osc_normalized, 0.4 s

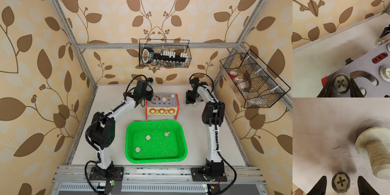R 548 -282 25, 22 14 -97, -97 15 -20, 51. L 487 41 202, 71 -41 -57, -51 -86 0, 30. Camera -112 57 875, 63 2 -77, 1 -100 -1

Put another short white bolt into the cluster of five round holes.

[0.000, 0.000, 0.000, 0.000, 0.000, 0.000, 1.00, 0.003, 0.002, -0.080, -0.003, 0.004, 0.000, 1.00]
